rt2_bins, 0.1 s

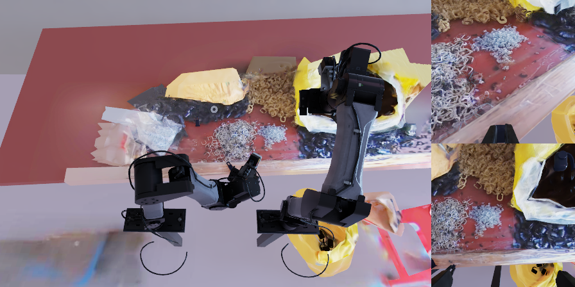R 276 -274 306, 48 -1 -88, 0 -100 1, 92. L 181 -112 48, 76 -47 -44, -53 -85 -1, 9. Camera -179 13 939, 46 1 -89, 1 -100 0

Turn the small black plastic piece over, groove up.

0 128 128 128 128 128 128 0 128 128 128 128 128 128 242
